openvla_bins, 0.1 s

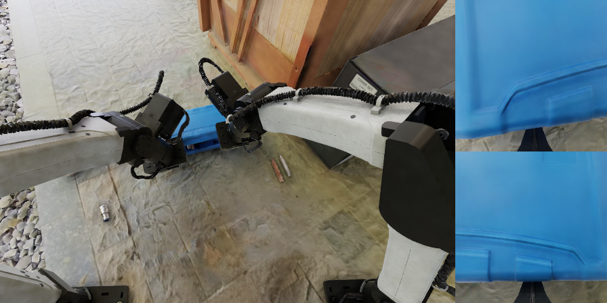R 17 -35 610, -11 15 98, 96 -23 14, 0. L -144 25 587, 7 20 98, 96 -28 -1, 0. Camera 561, 1 -50 -86

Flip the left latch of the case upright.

128 127 128 128 128 128 0 128 127 128 128 128 128 0
